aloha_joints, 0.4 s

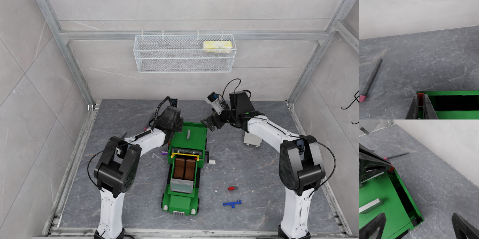R joints 18 116 89 -12 -26 -21, 508 -65 167, 53 63 -57, 77 -64 1, 90. L joints -27 118 81 -2 -16 -10, 523 94 116, 79 -10 -61, -14 -99 -2, 9. Camera -111 65 899, 63 0 -78, 0 -100 0
[-0.470, 2.062, 1.419, -0.037, -0.278, -0.177, 0.10, 0.307, 2.027, 1.556, -0.211, -0.462, -0.359, 0.96]

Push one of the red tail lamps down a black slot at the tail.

[-0.470, 2.062, 1.417, -0.033, -0.278, -0.177, 0.24, 0.312, 2.002, 1.591, -0.301, -0.447, -0.386, 0.53]
